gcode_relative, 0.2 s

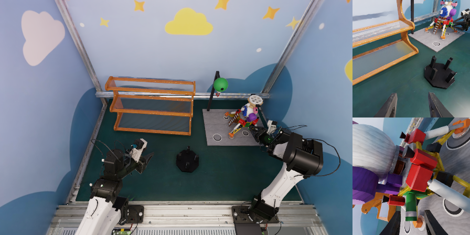R 432 -393 96, 86 44 -27, -1 -51 -86, 31. L 222 187 199, 73 -59 -34, -63 -78 0, 44. Camera -138 74 882, 64 -2 -77, 0 -100 2

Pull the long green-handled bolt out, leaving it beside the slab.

T1 G91 G1 X3.6 Y1.3 Z-1.0 A0.3 B-0.1 C0.0 S31.2
T2 G91 G1 X0.0 Y0.0 Z0.0 A0.0 B0.0 C0.0 S44.4
